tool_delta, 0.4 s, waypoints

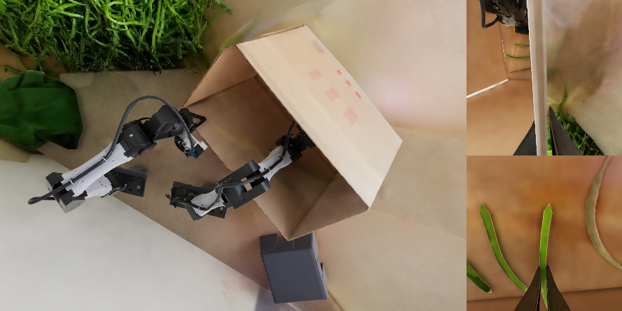R 102 1265 -12, 49 79 38, 54 7 -84, 5. L -290 1026 3, 58 80 17, -63 57 -52, 8. Camera 1367, -18 98 -11, 98 18 0

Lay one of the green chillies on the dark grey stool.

R549537322493506508498 L500500500500500500492
